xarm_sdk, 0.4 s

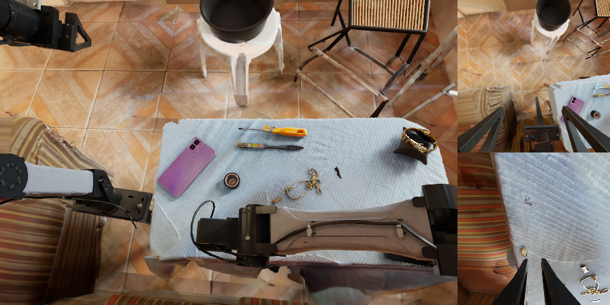R -46 6 41, 0 3 -100, 100 7 0, 22. L 276 436 304, 47 -3 -88, -4 -100 1, 92. Camera -84 -1 715, 35 14 -93, 16 -98 -9
right.set_servo_cartesian([-46.0, 5.9, 40.5, 179.8, -1.5, 94.1])
right.set_gripper_position(201)
left.set_servo_cartesian([276.2, 436.2, 304.4, 179.4, -28.0, -2.0])
left.set_gripper_position(850)

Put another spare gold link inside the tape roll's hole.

right.set_servo_cartesian([-61.1, 0.4, 45.8, 179.4, -2.2, 94.5])
right.set_gripper_position(192)
left.set_servo_cartesian([276.0, 436.0, 304.5, 179.4, -28.0, -2.0])
